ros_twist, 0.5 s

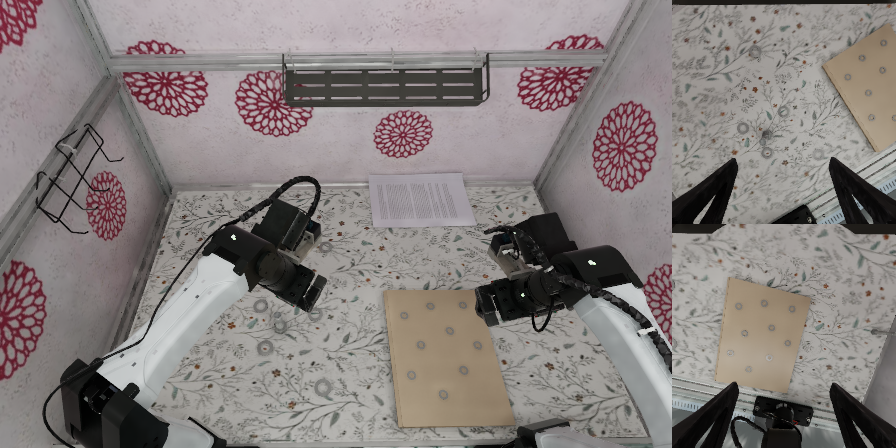R 228 -254 214, 30 7 -95, 22 -98 0, 94. L 279 136 211, 33 -20 -92, -52 -85 0, 94. Camera -123 56 882, 64 0 -77, -1 -100 -1

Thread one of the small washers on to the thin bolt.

right_twist: {linear: {x: 0.053, y: -0.003, z: -0.199}, angular: {x: 0.03, y: 0.09, z: -0.05}}
right_gripper: {position: 0.031}
left_twist: {linear: {x: 0.074, y: 0.049, z: -0.091}, angular: {x: -0.04, y: 0.20, z: 0.88}}
left_gripper: {position: 0.049}
